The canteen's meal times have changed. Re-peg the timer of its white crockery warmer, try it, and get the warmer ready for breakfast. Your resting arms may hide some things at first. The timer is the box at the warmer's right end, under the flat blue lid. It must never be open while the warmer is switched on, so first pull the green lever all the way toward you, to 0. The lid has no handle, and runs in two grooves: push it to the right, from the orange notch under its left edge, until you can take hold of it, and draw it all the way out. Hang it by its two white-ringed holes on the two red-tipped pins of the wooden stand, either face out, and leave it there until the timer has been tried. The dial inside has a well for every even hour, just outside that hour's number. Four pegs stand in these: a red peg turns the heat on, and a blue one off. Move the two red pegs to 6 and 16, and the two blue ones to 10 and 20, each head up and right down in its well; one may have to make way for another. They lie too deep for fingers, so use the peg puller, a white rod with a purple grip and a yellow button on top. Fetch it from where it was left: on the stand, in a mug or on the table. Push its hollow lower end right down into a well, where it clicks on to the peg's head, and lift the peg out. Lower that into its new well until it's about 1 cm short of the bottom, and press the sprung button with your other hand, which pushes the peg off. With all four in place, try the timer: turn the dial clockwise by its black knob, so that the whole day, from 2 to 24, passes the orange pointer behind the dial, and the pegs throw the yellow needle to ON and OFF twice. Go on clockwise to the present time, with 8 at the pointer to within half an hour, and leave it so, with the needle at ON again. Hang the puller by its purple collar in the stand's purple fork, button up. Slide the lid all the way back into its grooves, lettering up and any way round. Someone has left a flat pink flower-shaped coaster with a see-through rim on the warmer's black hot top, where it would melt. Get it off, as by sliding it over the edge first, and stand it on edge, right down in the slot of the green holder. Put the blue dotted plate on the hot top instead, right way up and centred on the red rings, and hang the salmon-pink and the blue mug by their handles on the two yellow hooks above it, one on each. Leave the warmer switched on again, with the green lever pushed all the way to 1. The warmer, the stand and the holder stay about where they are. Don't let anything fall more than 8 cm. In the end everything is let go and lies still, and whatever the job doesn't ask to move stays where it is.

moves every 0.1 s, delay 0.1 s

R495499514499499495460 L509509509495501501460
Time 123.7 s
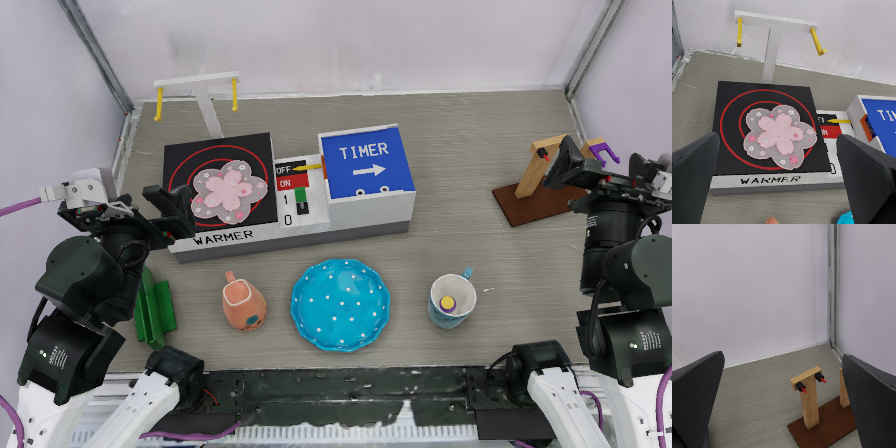C559 R586626354524471593597514480088 L430642353499502600598481502088

R489499528498497490460 L517517518490502502460
R484498541497496486460 L525526527485502503460
R485497535498496488474 L519522523487501502460
R482494533499494486479 L517519521488500502460
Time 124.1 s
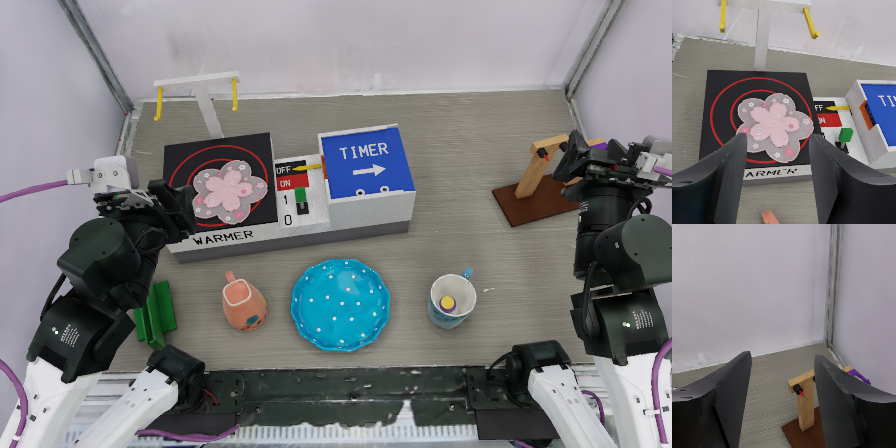C559 R584629364521476595598505480035 L437650359502515599599486500031

R482488529502493485490 L516513519490499500469
R480484532503492483500 L521513523489500500490
R483484525504493486500 L517510519491500499500
R482485524504493486500 L518514520489500500500
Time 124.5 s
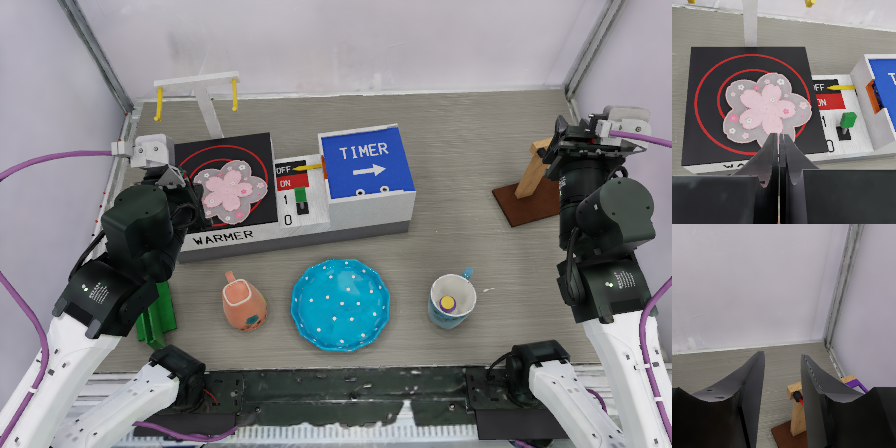C559 R580632374514481597598492484025 L443656366502528596599490501000

R482481521506492485500 L519513519489501500500
R480479523507491484500 L525513523488501499500
R483479518507492487500 L521510518491502499500
R483482519507492486500 L523516518489502499500
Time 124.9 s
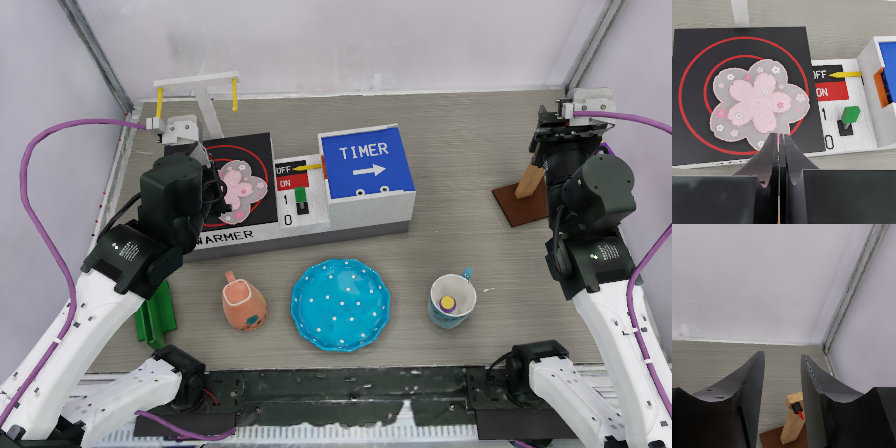C559 R577635383506483598597479490025 L448663373500541591600493503000

R483480517508492485500 L523516518489503499500
R482481520509492484500 L527513523488503499500
R485479513509493487500 L523508518491503498500
R485481514509493487500 L523513517489503499500
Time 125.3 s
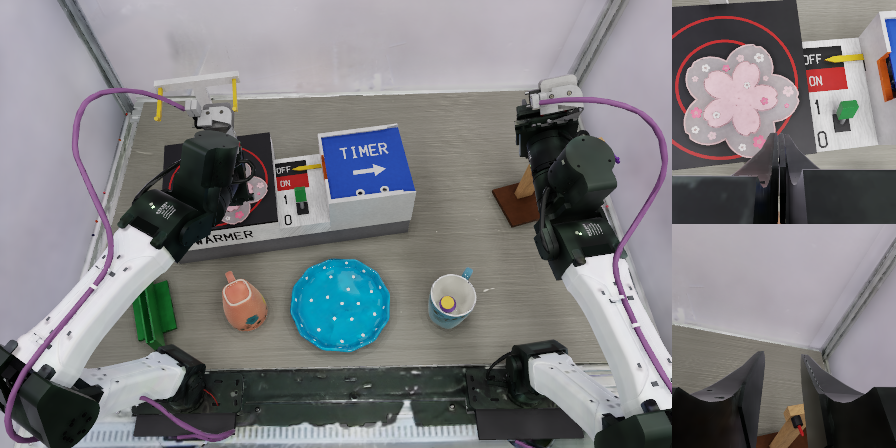C559 R573639391499486599594467496025 L455670380501554584600496501000

R484484514509492486500 L524513517489503499500
R482486518509491484500 L528515523487503499500
R485487514508492487500 L523513517490502499500
R486490513508492486500 L522517515488502500500
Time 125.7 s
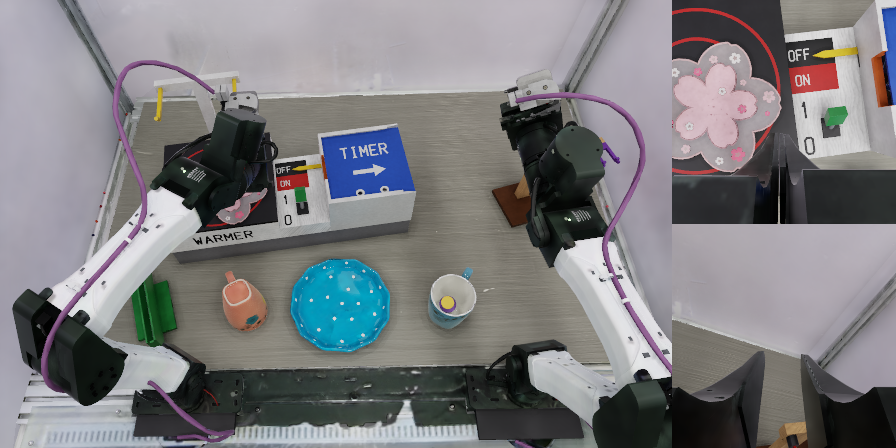C559 R570641396491487599590456502025 L461677387501564577600498499000

R486491513508492486500 L523515515487502500500
R484494516509491484500 L528515523486503500500
R487495513507493487500 L523514516489502499500
R487499512507492486500 L521519512487502500500
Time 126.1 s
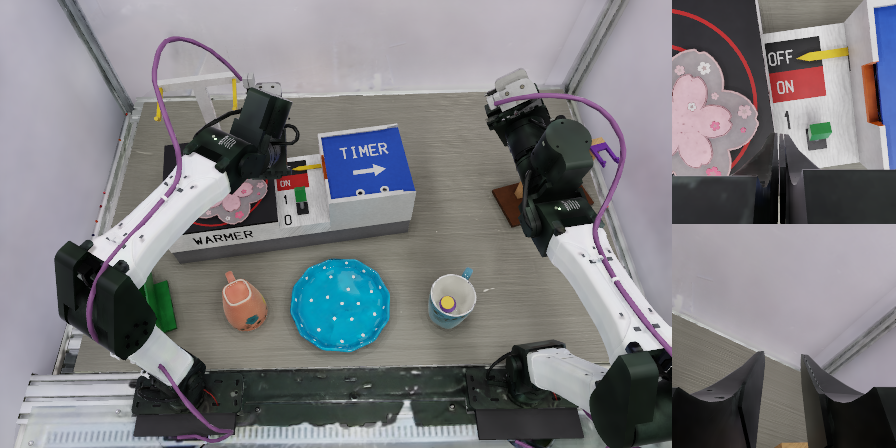C559 R566644401483488598583445508025 L468683395501573568600500498000

R487501511508491485500 L521518512486502500500
R486503513508491484500 L525515519486502500500
R484513516508489480500 L519513512489502500500
R482517517509488478500 L508510499492501500500
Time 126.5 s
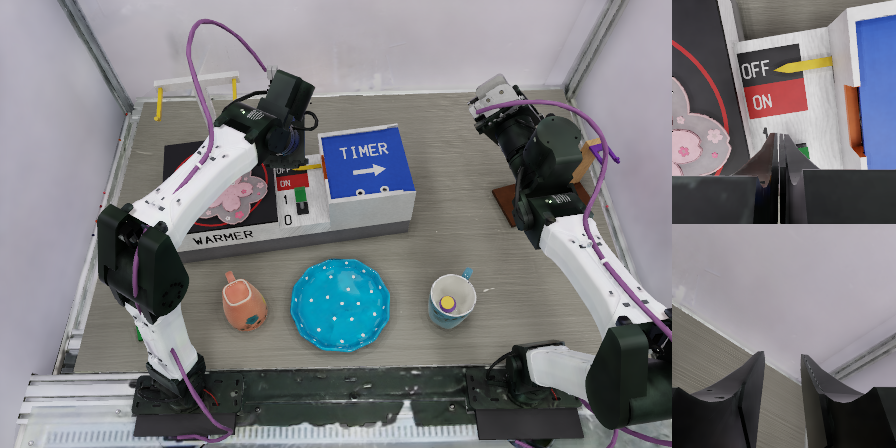C559 R563649406474490596575435514025 L475689401501581559600501496000

R481520515511486476500 L501501492495501500500
R480521513512485475500 L501493494
R480520508514484475500 L502492496
R480519505515484475500 L502492498
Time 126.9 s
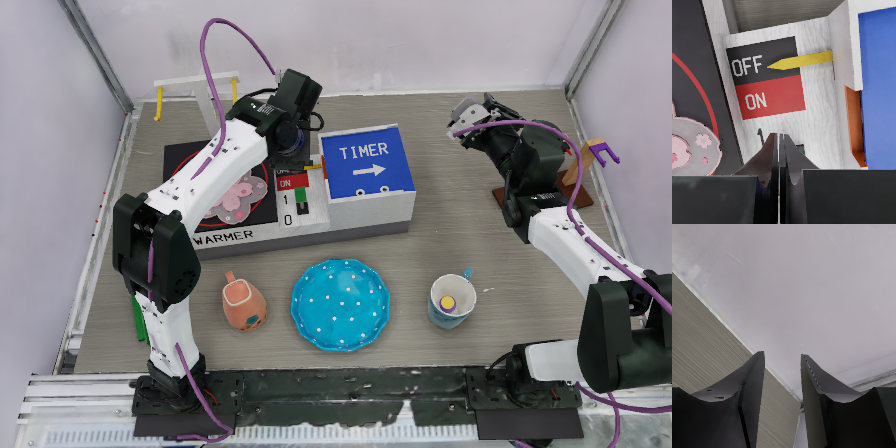C559 R558663411460497592557421522025 L474691400501583555600502495000

R480519500517483475500 L502493498
R480520497517482476500 L502495499
R481522491518482477500 L501497499
R481523487519481478500 L501497499
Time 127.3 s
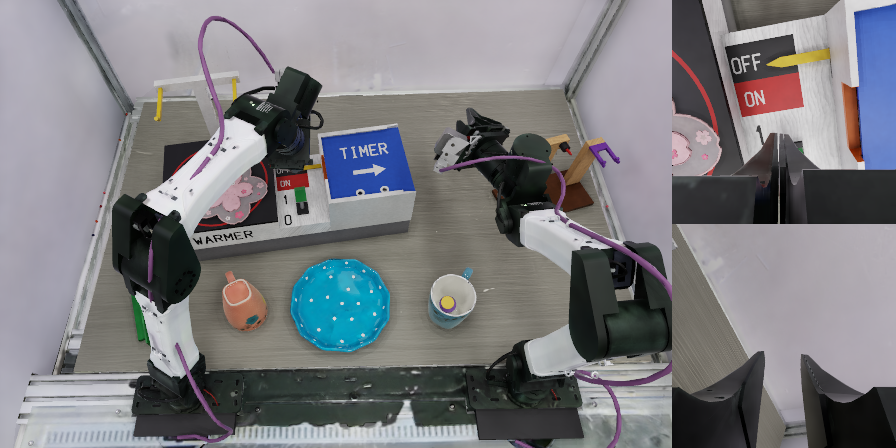C559 R554675412447501585535409523025 L475690399501584555600502495000

R485510488517485484500 L501498500
R486508484518486485500 L501498500
R487506481518486486500 L500498500
R488511479517487487500 L500498500
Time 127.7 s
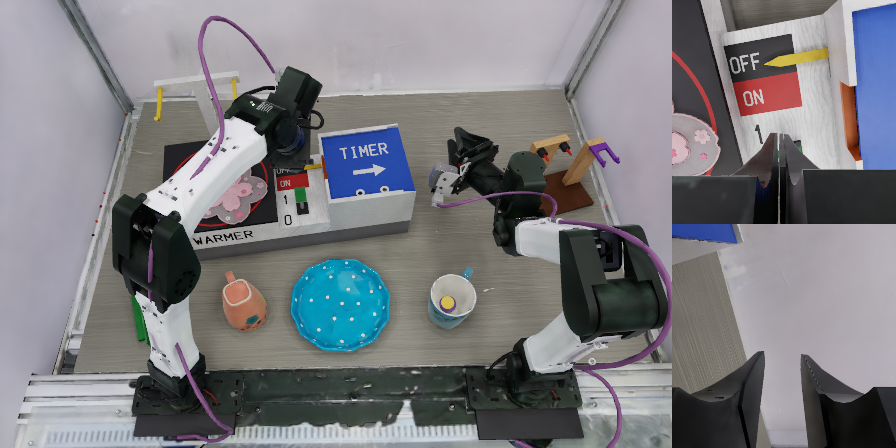C559 R550684408436503577518403518025 L475690399502584555600501495000

R490513480514488489500 L500498500
R491508482514489491500 L500498500
R493501484514491492500 L500498500
R494498486513492494500 L500498500
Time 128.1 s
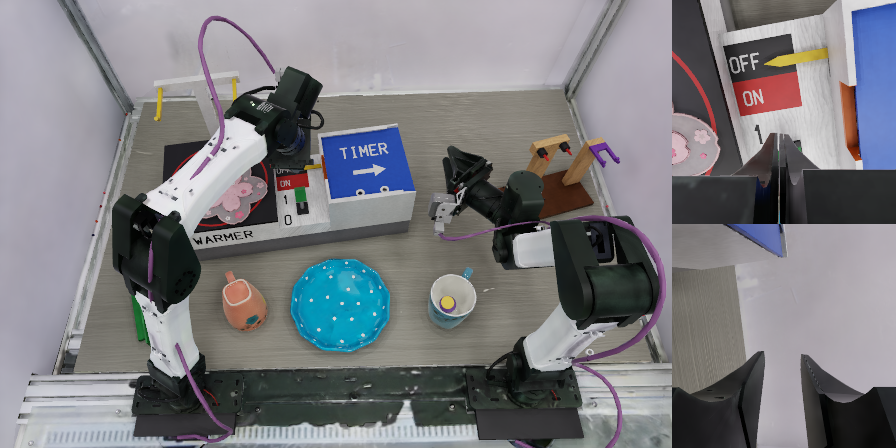C559 R549692402430504571508401514025 L475690399502584555600501495000

R494497488511493495500 L500498500
R495497490509494496500
R496498491508495496500
R497499492507495497500
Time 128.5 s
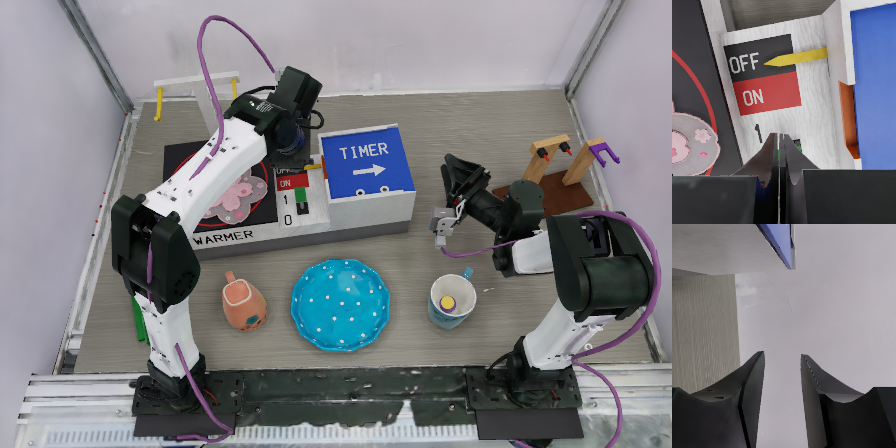C559 R547694400427503568503400509025 L475689399502583555600501495000

R497500492507495497500
R497500492506495497500
R497497494506496498500
R497495495506497498500
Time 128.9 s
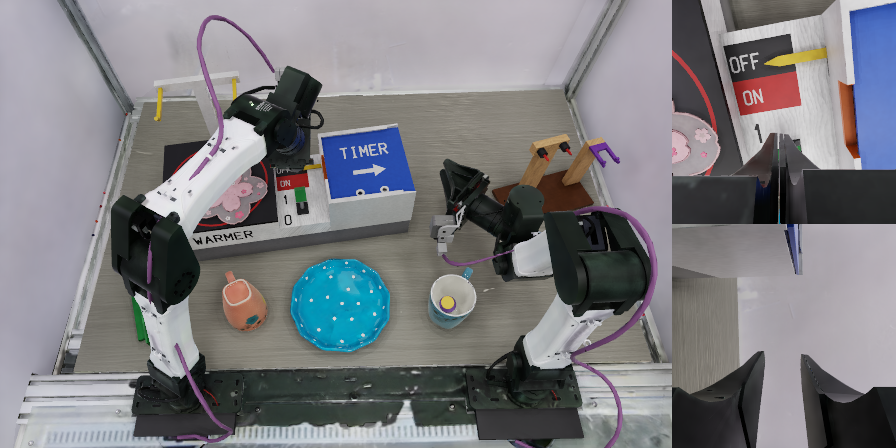C559 R547696398425504566501400507025 L475689399502583555600501495000

R498494497505498499500
R498495497504498499500
R498495498503498499500
R499495498503498499500
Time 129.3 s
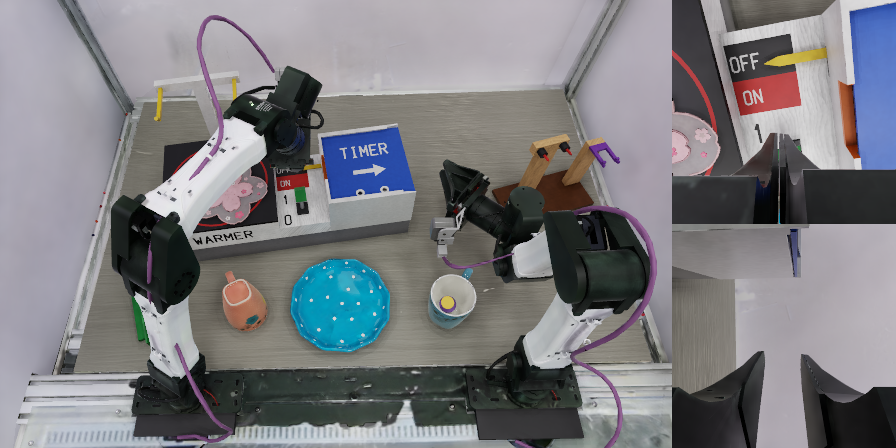C559 R547695398425503566500400505025 L475689399502583555600501495000

R499495498503498500500
R499496499
R500497499
hold
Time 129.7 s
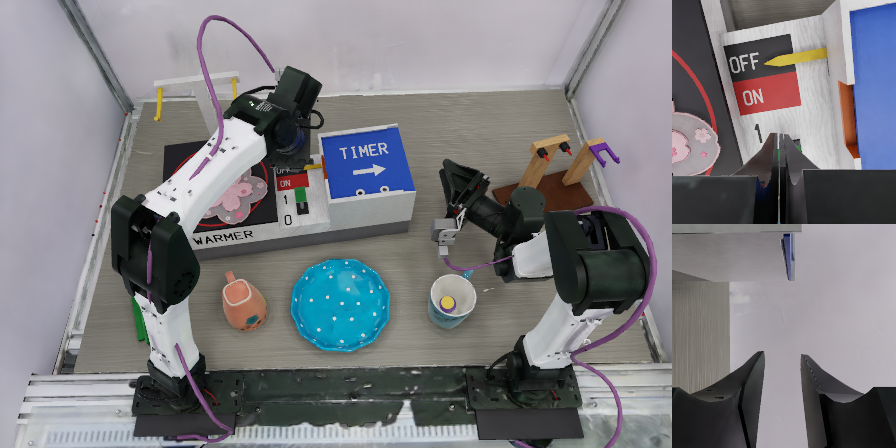C559 R546694397424501565500400502025 L475689399502583555600501495000

hold
R500502500
R500502500
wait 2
L500510500501499500500
L501519499
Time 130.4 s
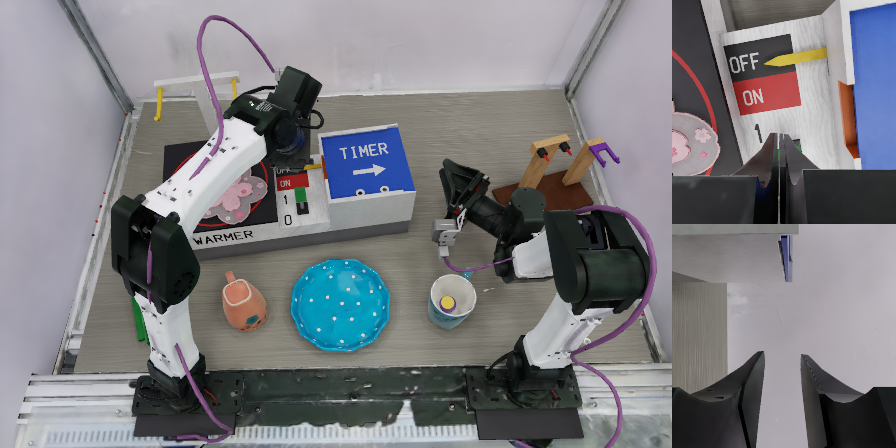C559 R547694397424501564500400502025 L475689399502583555600501495000

L501529498501499499500
L501532499
L503527496503499499500
L505521493505500499500
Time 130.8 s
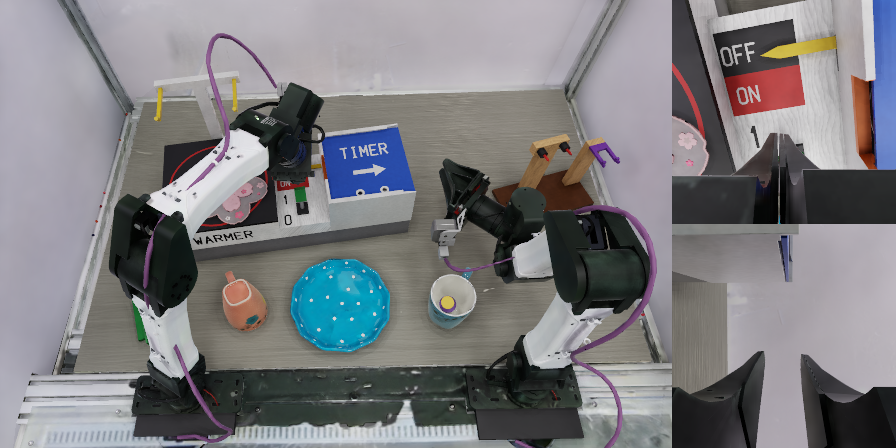C559 R547694397424501564500400502025 L475699397501585553600501496000

L506510487505500498500
L505507479
L505508475
L504511478496501501500
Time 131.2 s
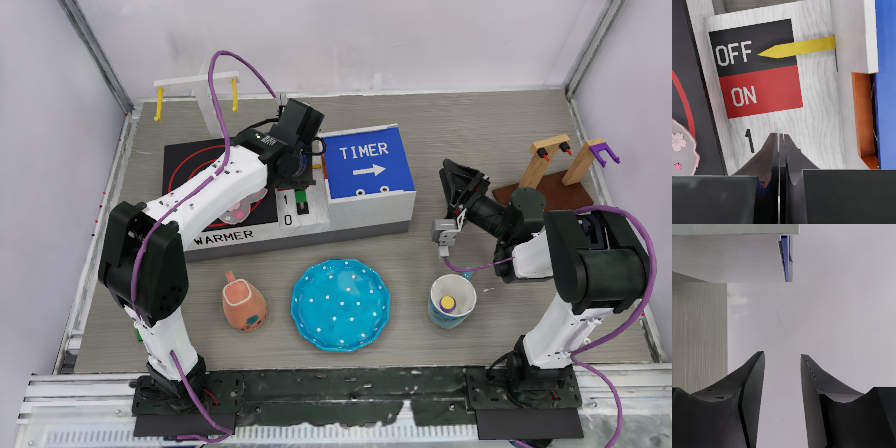C559 R547694397424501565500400502025 L476698395502579561600500497000

L503514479495501501500
L502516479494501502500
L500517477493501502500
L500517475493502502500
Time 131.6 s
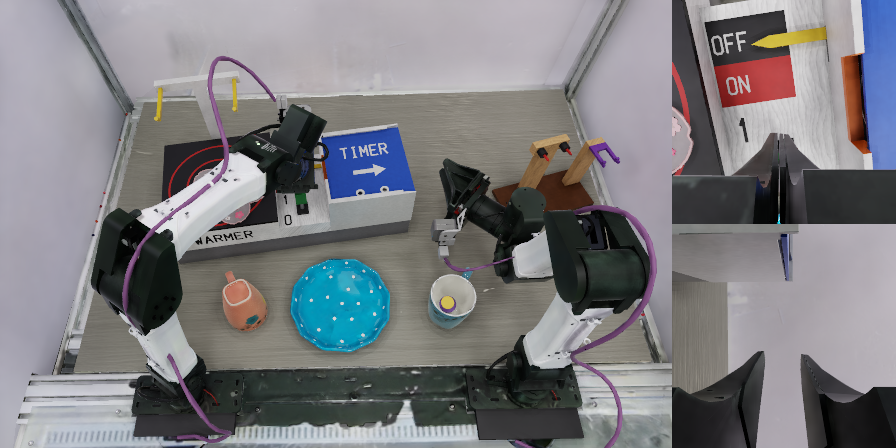C559 R547694397424501565500400502025 L477697393502578563600499498000

L500518475492502503500
L500518475492502503500
L499519478492501503500
L498519480492501503500
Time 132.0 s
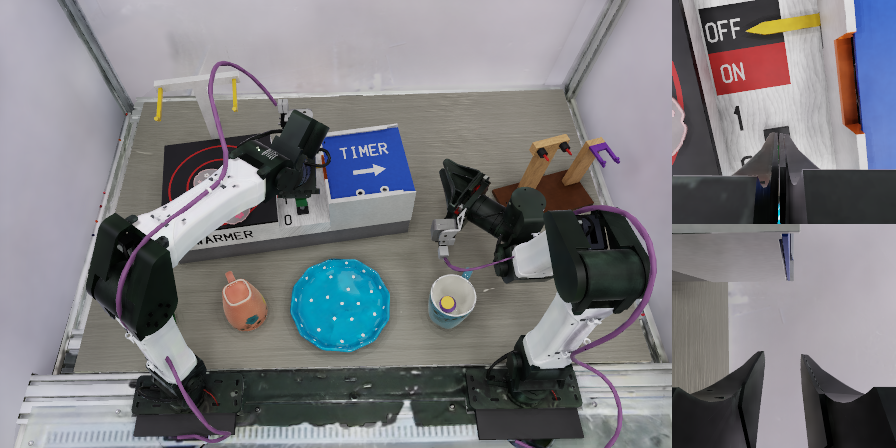C559 R547694397424501565500400502025 L478697390504577563600498497000

L496519483492501503500
L496518484492501503500
L496518485492502504500
L496518485492502504500
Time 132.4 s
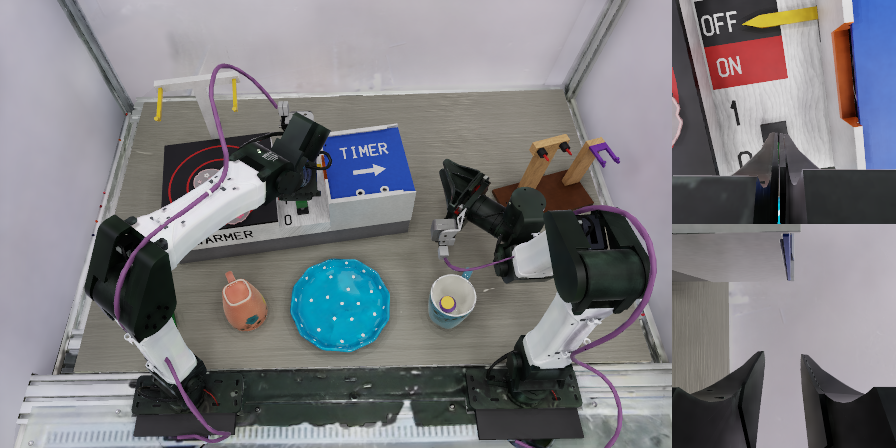C559 R547694397424501565500400503025 L478697389504578563600497497000

L496517486492502504500
L496514489493501503500
L496510492495501502500
L496510493495501502500
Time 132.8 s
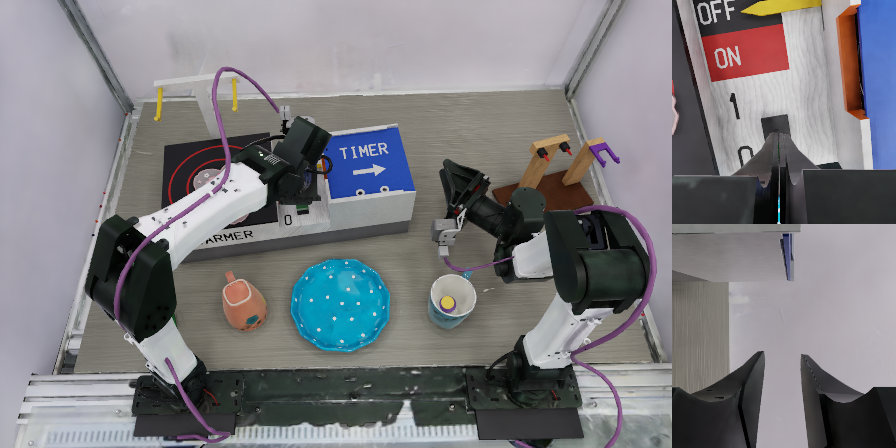C559 R547694397424501565500400503025 L478699388503579561600499497000

L497509493496501502500
L497509494496501502500
L497509494496501502500
L497509494496501502500
L497509494496501502500
L497509494496500502500
L497509494496501502500
L497509494496501502500
L497509494496500502500
L497509494496501502500
L497504503496501502500
L497499513496501502500
L498494521496500502500
L501490526498501502500
L501486525
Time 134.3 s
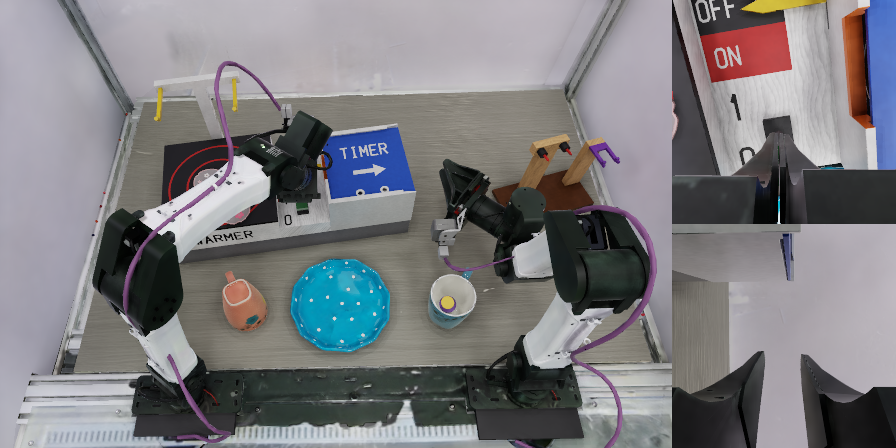C559 R547694397424501565500400503025 L477701389501584554600501497000

L506479527505501499500
L510475529508500498500
L513473532510500497500
L512474532511499496500
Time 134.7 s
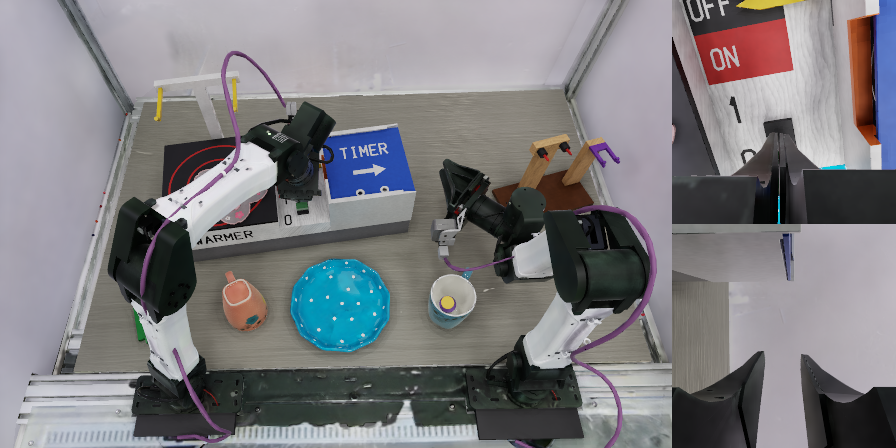C559 R547694397424501565500400503025 L478702389500588548600503494000

L512473533513499496500
L513471534514499496500
L514471535514499496500
L514471536514499496500
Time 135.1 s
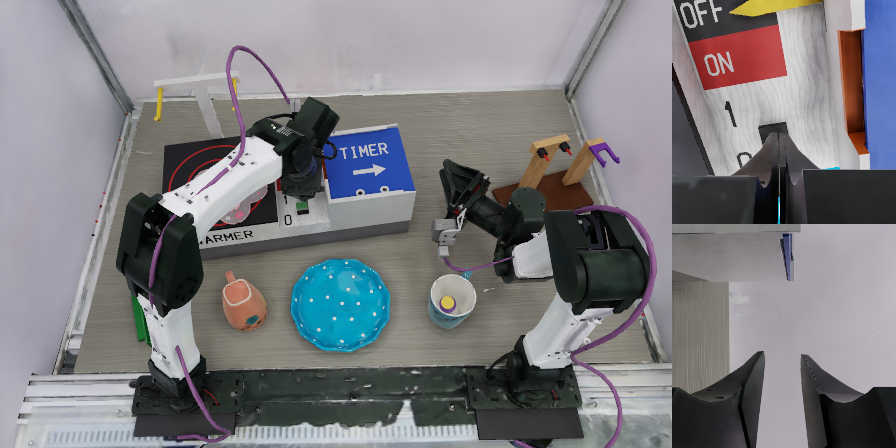C559 R547694397424501565500400503025 L479701391500588547600503494000

L513471536514498496500
L511472533514498496500
L510473531514498496500
L508474529514498495500
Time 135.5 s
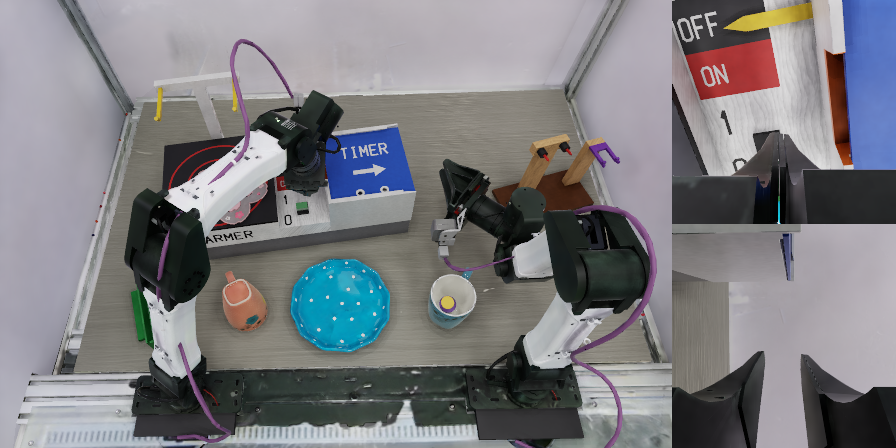C559 R547694397424501565500400503025 L480701392500589547600504494000

L508474529515498495500
L509474530515498495500
L509474530515498495500
L509475529515498495500
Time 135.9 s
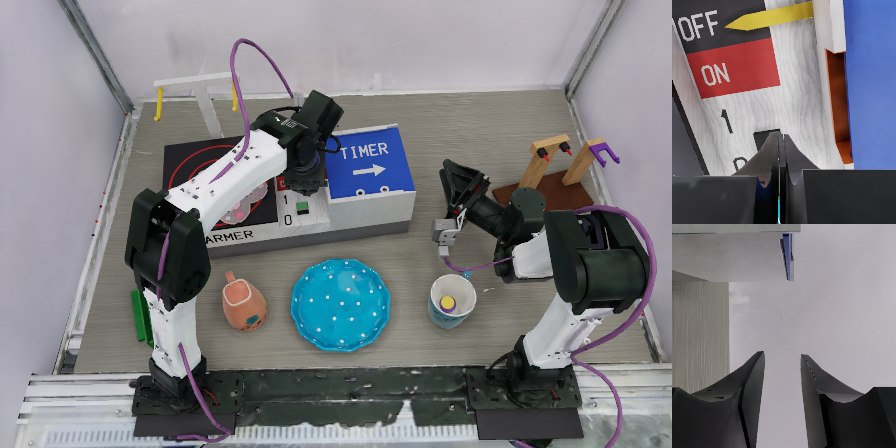C559 R547694397424501565500400503025 L481699393500588547600503494000

L507479526513498496500
L505487519510499498500
L504491514507499498500
L503495509505500499500
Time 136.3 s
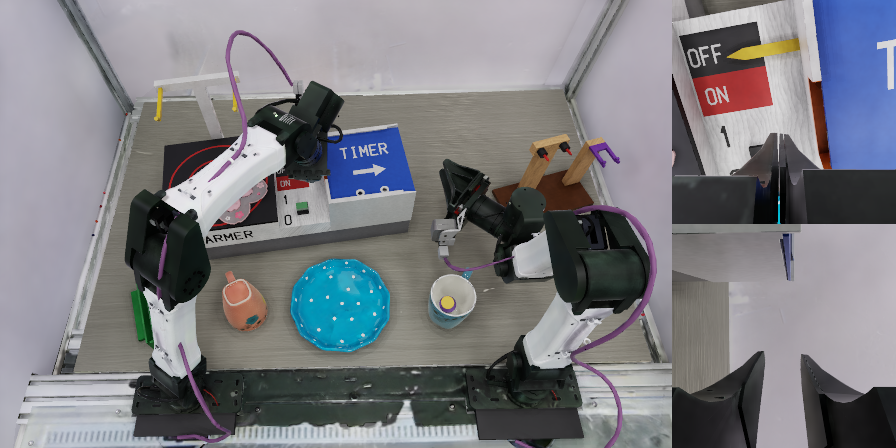C559 R547694397424501565500400503025 L483695398502583555600501496000

L502497505
L501499501
hold
L500501498
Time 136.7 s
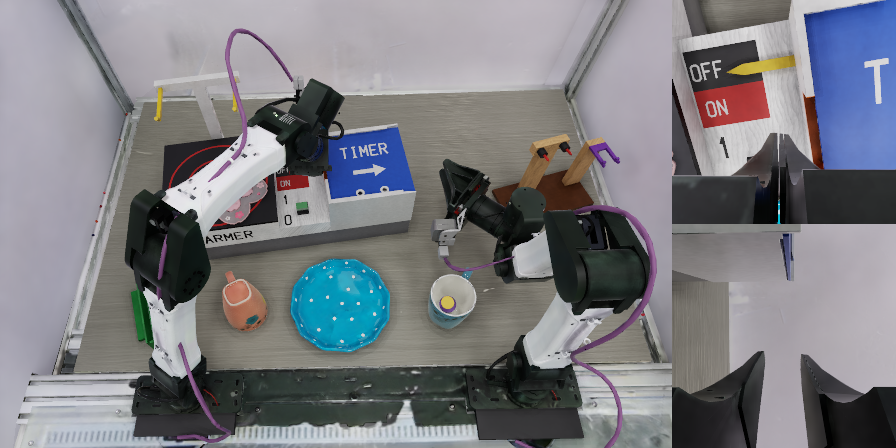C559 R547694397424501565500400503025 L483694400502581558600500496000

L499501498
L499501498
L499501498
L500501497
L500501497
L499501498
L499501498
L507502498498500500500
L517503498497501500500
L524503500
L530505501
L529508499497499501500
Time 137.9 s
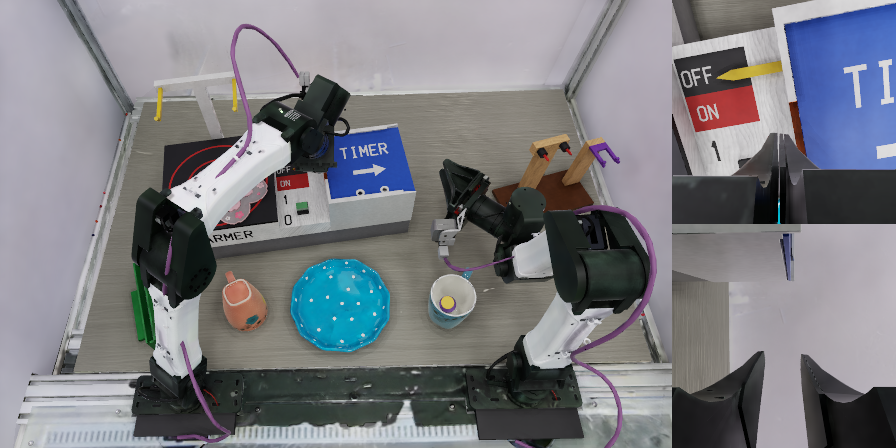C559 R547694397424501565500400503025 L489693401504581558600500493000

L525508499497498501500
L517506499498497501500
L514506499498497501500
L512505499498497501500
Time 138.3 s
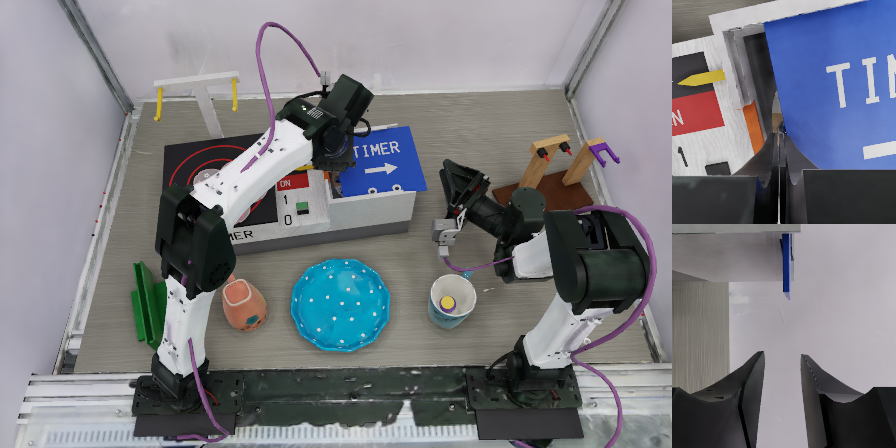C559 R547694397424501565500400503025 L495694401504582557600500493000

L513505500498497501500
L511506499
L510507498
L509507498
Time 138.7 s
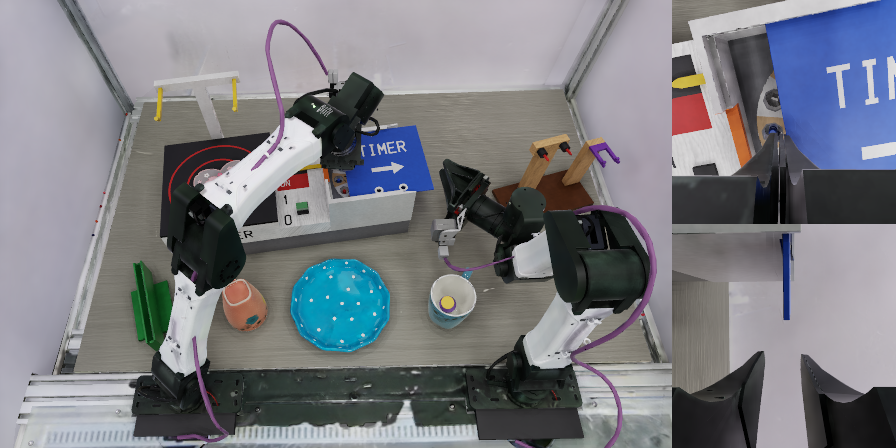C559 R547694397424501565500400503025 L499694402503582557600501494000

L510506499
L511506499
L509506499
L506506498
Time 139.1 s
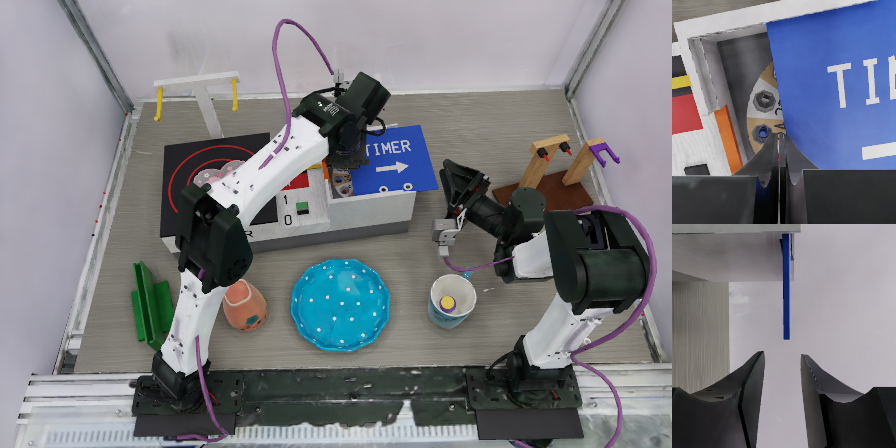C559 R547694397424501565500400503025 L501694402503582557600501494000

L503507498
L502507498
L502506498
L502506498
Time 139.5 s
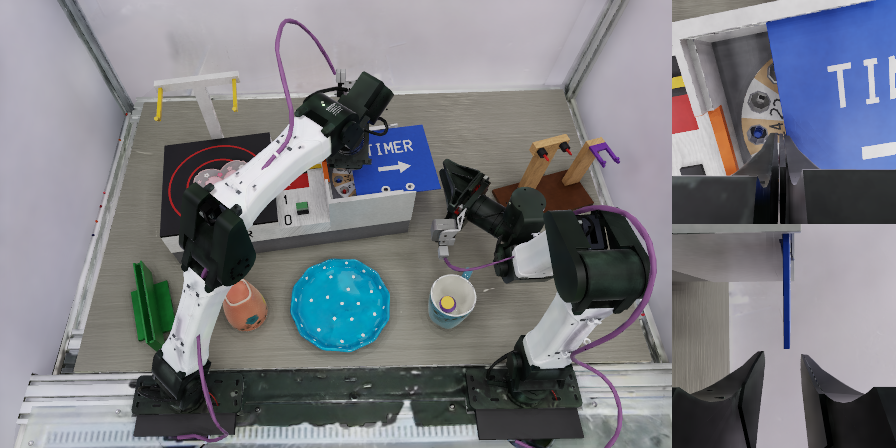C559 R547694397424501565500400503025 L502694402503582557600501494000

L502506498
L502504499
hold
hold
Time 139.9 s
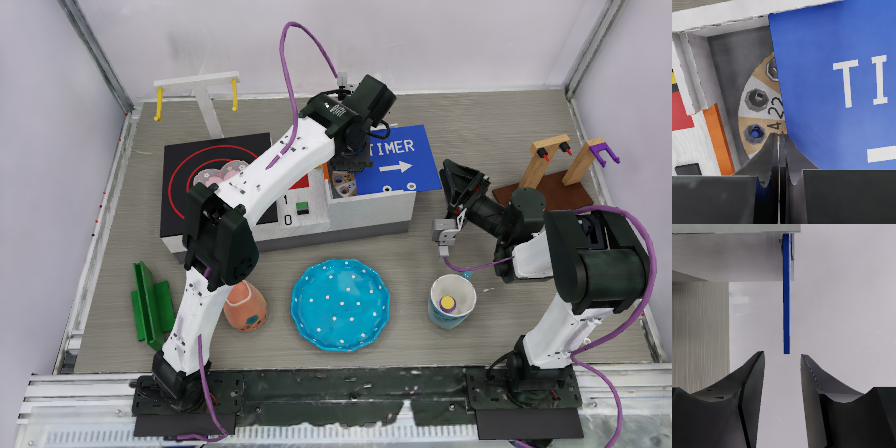C559 R547694397424501565500400503025 L502696402501583556600501496000

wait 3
R493499505
R487498508500499499500
R488497509
R486497512
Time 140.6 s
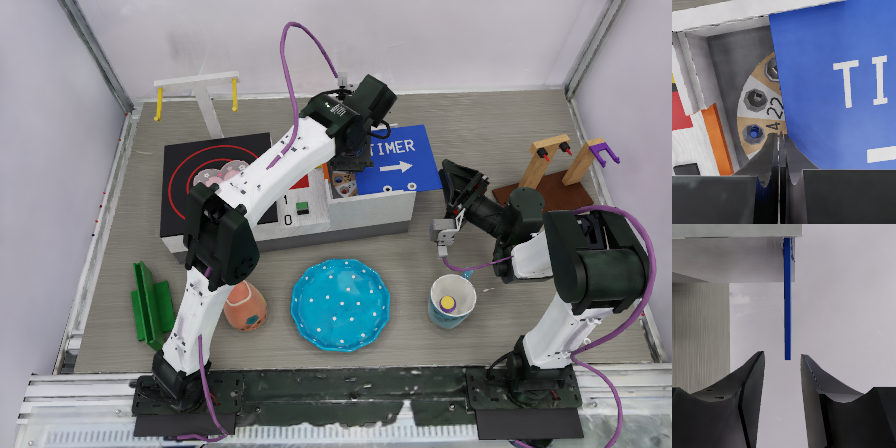C559 R545694397423502564500400504025 L502695402501583556600501496000

R488496515
R488496516
R491497513
R492496513
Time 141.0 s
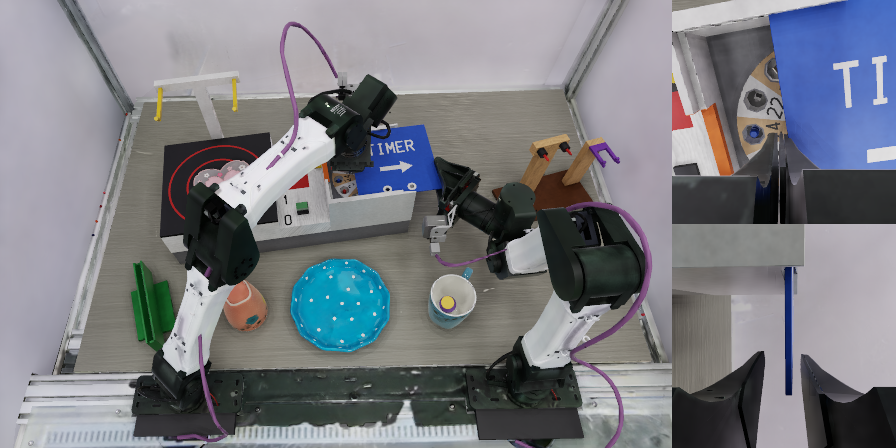C559 R542695399423503564500400504025 L502695402501583556600501496000

R493495512
R490495513
R489495513
R491495512
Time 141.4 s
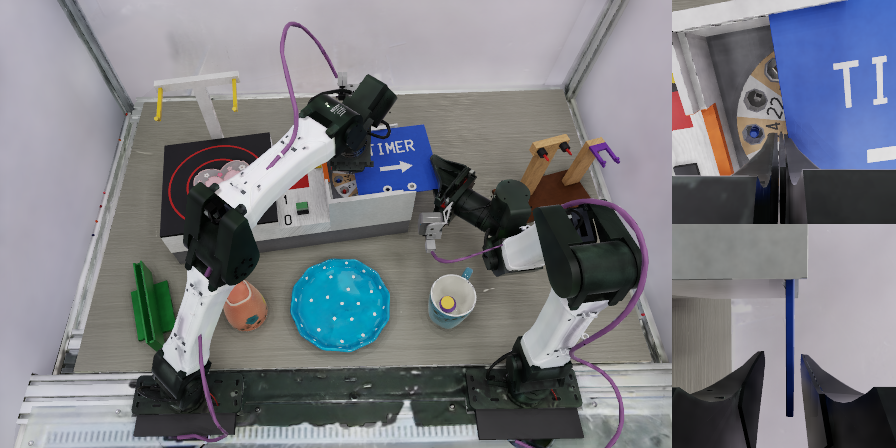C559 R540695401423503564500400504025 L502695402501583556600501496000

R494495511
R496495509
R496495508
R496495507
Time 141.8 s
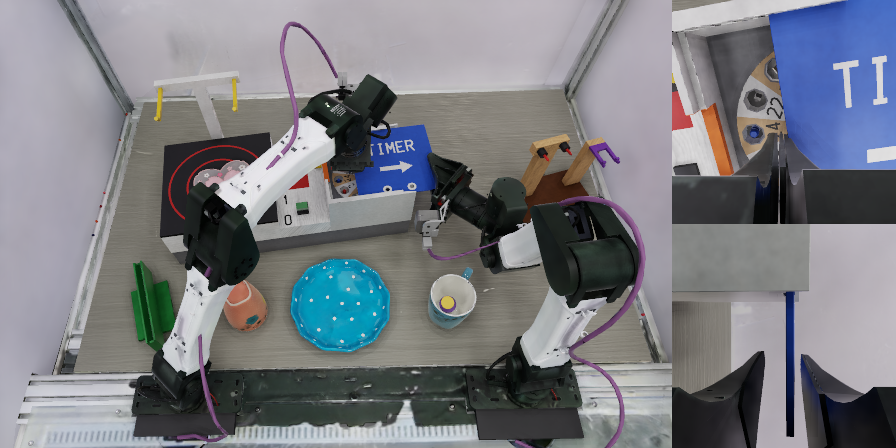C559 R540695402424503565500400505025 L502695402501583556600501496000

R496495507
R496495506
R498497503
hold
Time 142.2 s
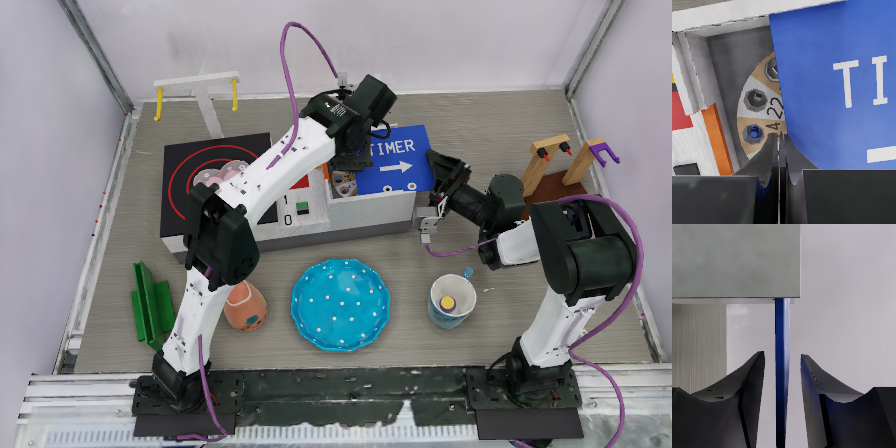C559 R539694404424502565500400503025 L502695402501583556600501496000

hold
hold
R500500500500500500475 L488491497
R500500500500500500475 L476482494
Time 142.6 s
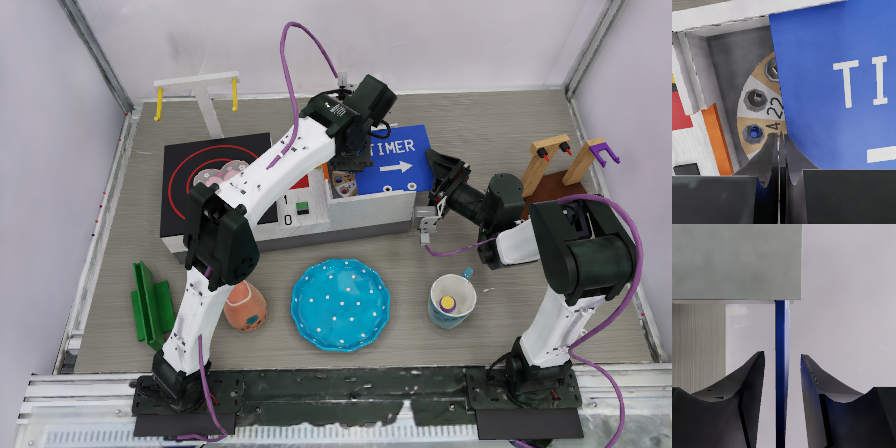C559 R539694404424502565499400503016 L502695402501583556600501496000

R500500500500500500485 L471470493501501499500
R500503499 L470455492502503497500
R500503500 L473451494502503496500
R500503500 L478456489502509491500
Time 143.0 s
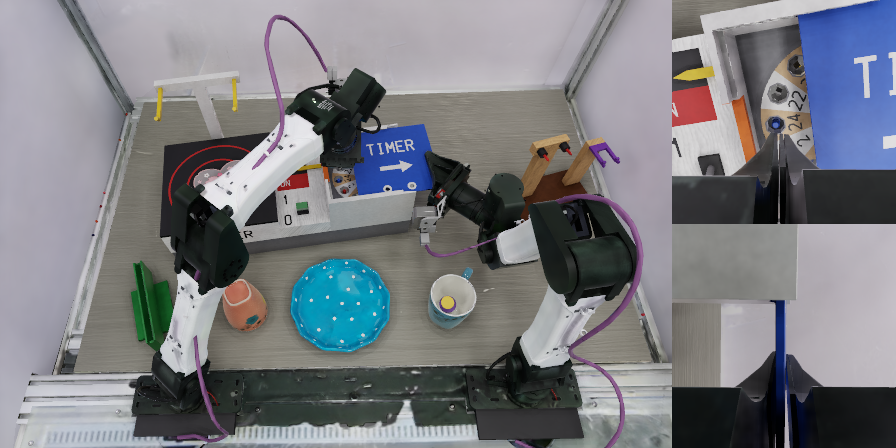C559 R539693404424502565498400501003 L495687402502581558600501496000

R500503500 L482463486502515487500
R510503501 L485467484503520484500
R520503503 L489464488506523480500
R533503504 L496462492508525478500
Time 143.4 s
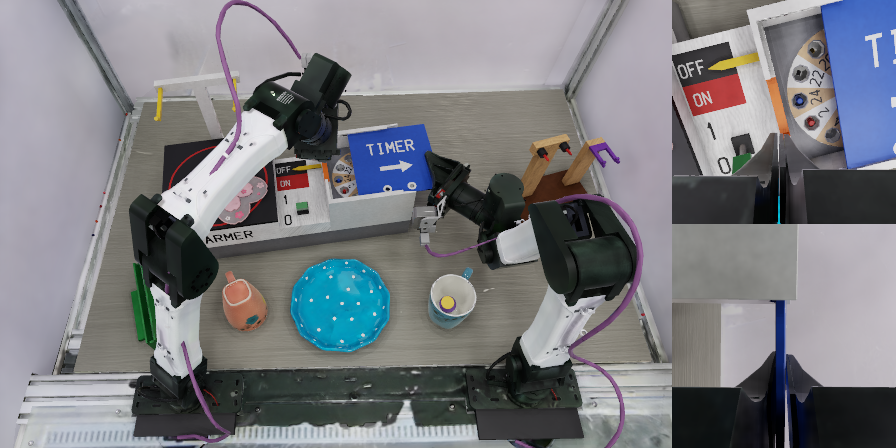C559 R539693404423502564499400501003 L488678398517580558598490485000

R544502505 L499465492509526477500
R551502506 L501466492509527477500
R551501507 L502467490509527477500
R547498507 L502464489510528476500
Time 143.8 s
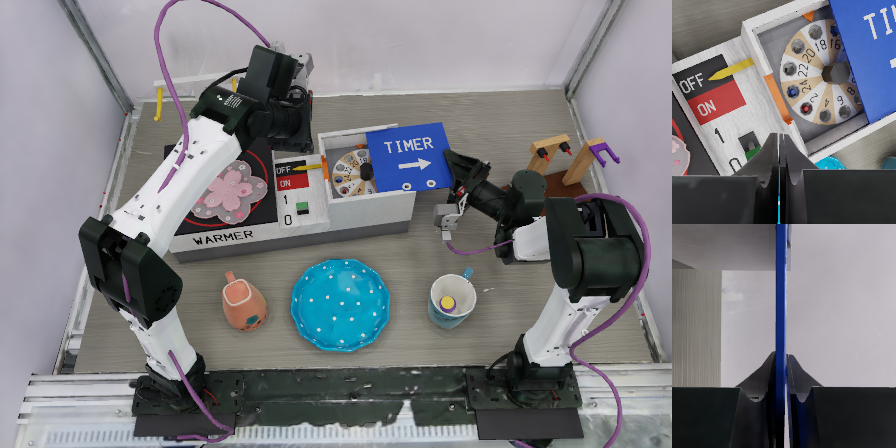C559 R552693405423502564498400501003 L483669397541571558591474468000

R542496506 L503465488510527477500
R531496503 L506471488508523482500
R522488502 L505470487508524481500
R514479501 L504469485509525480500
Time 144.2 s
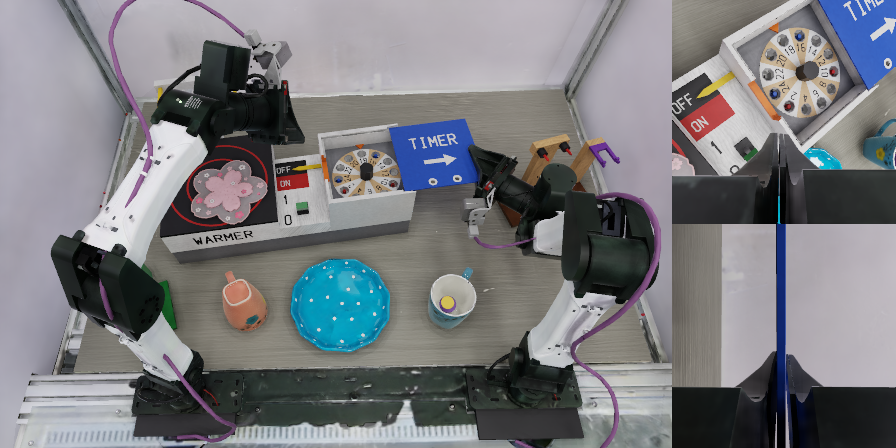C559 R562693407423502564500400504003 L481662396560559553579463452000

R509479501 L502472484508524481500
R509480500503501500498 L500474485508520484500
R507482500505501499498 L505476484507518487500
R505484500506501499498 L506480484506516489500
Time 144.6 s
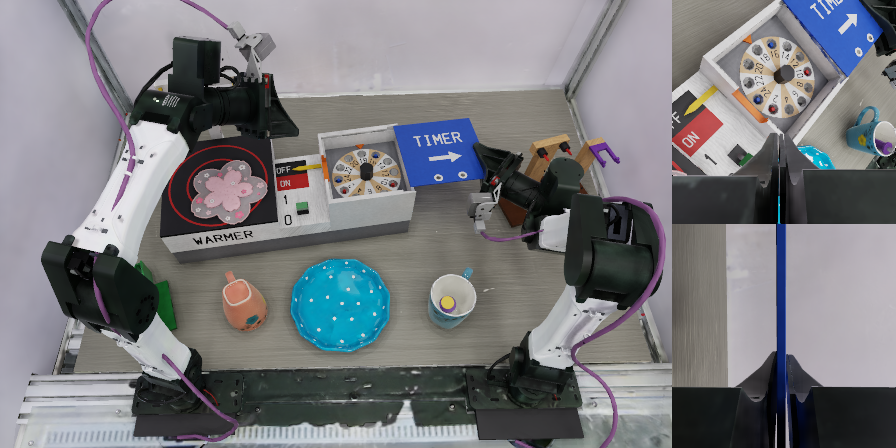C559 R563692408423504564501400508003 L479657395574548547566455440000

R505483499506501499498 L504482485505515489500
R505482500506501499498 L501482488505513489500
R505483499506501499498 L501484489505512491500
R503485500506500498498 L503488489505510493500
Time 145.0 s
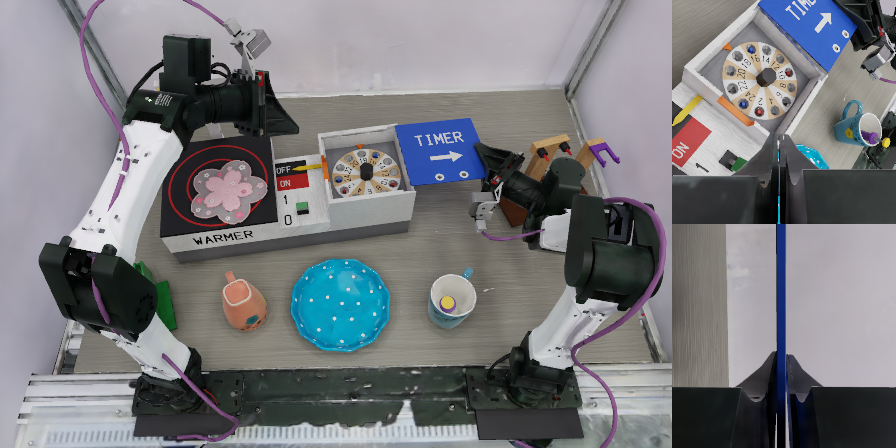C559 R564690408424503564501400507003 L479654394581542542559452435000

R501490500505500499498 L504490489504508495500
R499495500503499499498 L503492490503507495500
R499498499 L502493490503506496500
L502493491503506496500
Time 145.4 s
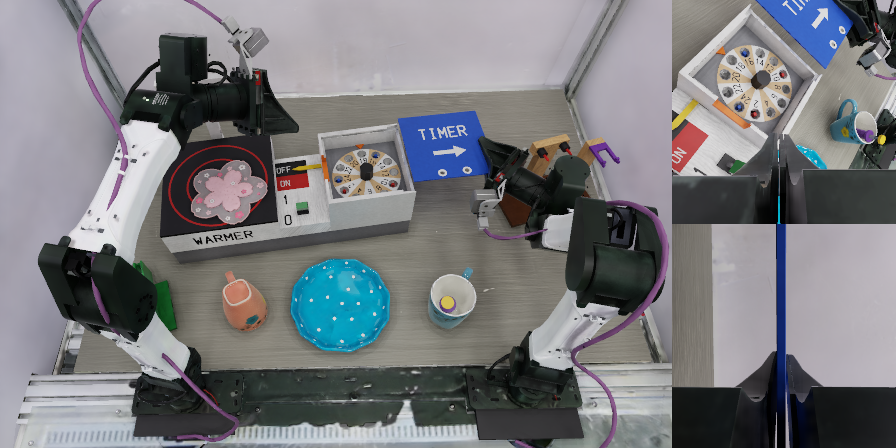C559 R565687408424502565501400503003 L479653393582540540556452433000

L502494492503505497500
L502494494502504497500
L501497497501503498500
hold
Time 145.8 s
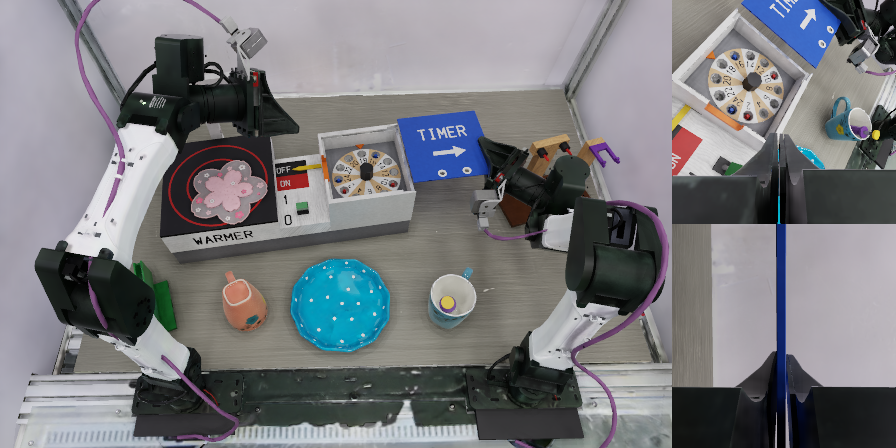C559 R564687407423501564501400503003 L480651391585536538552452429000

L500502500
L500503501
L500503501
L500503501
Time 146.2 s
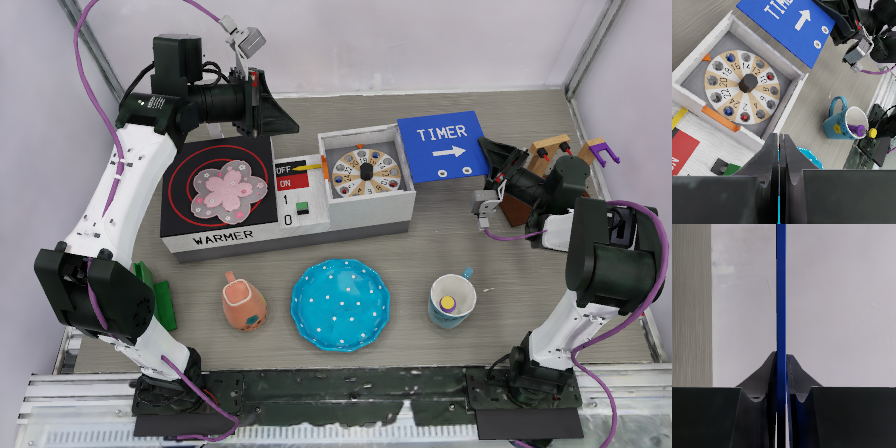C559 R565687407423501564500400502003 L480650391586535537551452428000

L500503501
L500503501
L500503501
L500503501
L500503501
R506491504494506504498 L500503501
R512481508489511507498 L500503501
R517471508484516510498 L500502501
